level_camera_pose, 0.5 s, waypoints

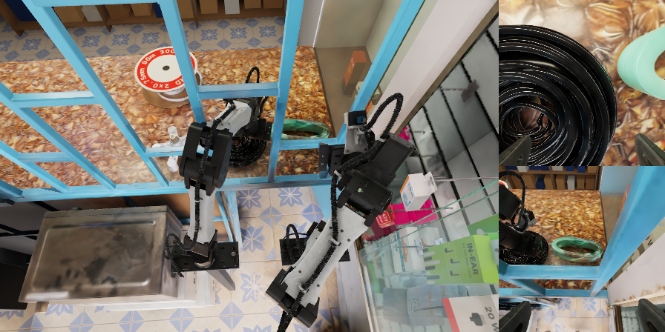R 215 595 368, -6 54 84, 100 -1 8, 94. L -1 852 574, 12 96 26, 98 -7 -20, 94. Camera 933, -1 89 46, 100 2 0
R554649342494554584600499508094 L500713394512596526598493480094

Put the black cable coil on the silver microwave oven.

L500730394512596526598493480094
